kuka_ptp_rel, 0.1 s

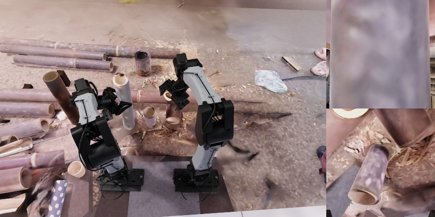R joints 14 96 84 -71 -17 56, 307 -40 223, 4 32 -95, -66 -70 -27, 94. L joints 28 82 58 -52 58 -110, 307 166 225, 51 -69 -51, 79 62 -5, 75. Camera -184 -1 938, 53 -1 -85, 2 -100 3

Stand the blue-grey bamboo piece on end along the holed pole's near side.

R: GRIP(94.2)
L: PTP_REL {A1 0.02, A2 0.03, A3 0.00, A4 0.03, A5 0.07, A6 -0.07}
L: GRIP(34.5)
